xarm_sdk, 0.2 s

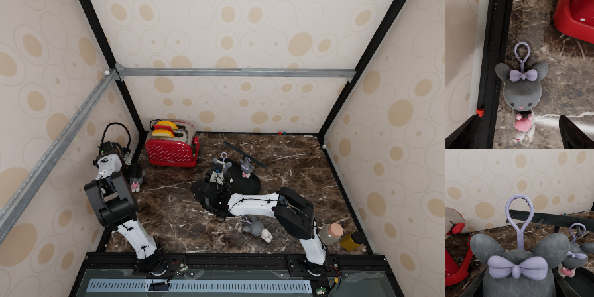R 340 66 188, 97 -24 -10, -24 -97 -6, 58. L 366 504 91, 33 7 -94, 16 -99 -2, 88. Camera -139 71 893, 65 -1 -76, 0 -100 2
right.set_servo_cartesian([340.5, 65.7, 188.3, -150.1, -83.4, -43.8])
right.set_gripper_position(527)
left.set_servo_cartesian([366.1, 504.1, 90.7, -178.7, -19.6, 8.7])
left.set_gripper_position(790)

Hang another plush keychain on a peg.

right.set_servo_cartesian([353.6, 56.2, 149.9, -171.0, -84.7, -24.2])
right.set_gripper_position(434)
left.set_servo_cartesian([359.2, 499.4, 93.6, -180.1, -18.9, 9.7])
left.set_gripper_position(795)
